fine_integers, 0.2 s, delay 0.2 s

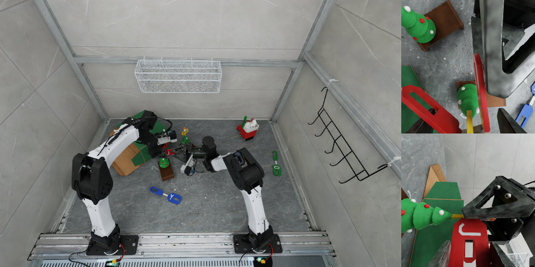R 374 70 142, 2 100 -1, 0 1 100, 43. L 382 121 142, 11 -40 -91, -97 -26 0, 71. Camera -124 -42 876, 65 -2 -76, -1 -100 2
37362,7036,14201,176,22185,22015,4305,38151,12057,14226,22566,-17266,4863,7058

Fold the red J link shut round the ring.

37407,6994,14199,164,22180,22008,0,38961,10989,14331,22898,-17050,4950,5570
